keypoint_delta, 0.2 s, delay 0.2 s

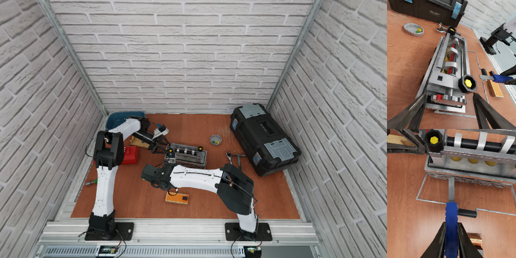R -97 784 348, 2 85 53, 100 0 -4, 19. L -144 794 516, 86 44 -26, -10 -36 -93, 69. Camera 886, 0 77 64, 100 -1 0

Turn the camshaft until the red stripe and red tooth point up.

R500500500519500499481500501 L500500500501505510499497490
